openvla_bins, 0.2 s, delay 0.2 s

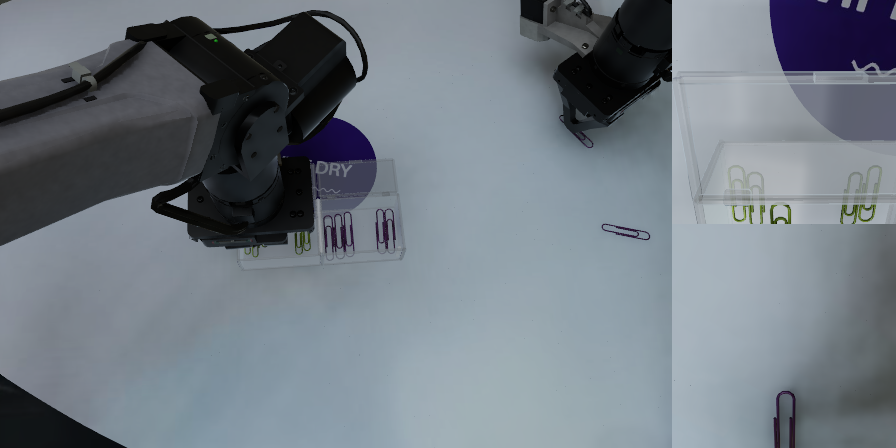R 258 -115 617, -1 35 94, 79 -57 21, 23. L -69 7 567, 1 34 94, 100 -7 2, 7. Camera 567, 0 -36 -93

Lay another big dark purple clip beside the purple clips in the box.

128 128 129 128 128 127 65 128 128 127 128 128 127 7
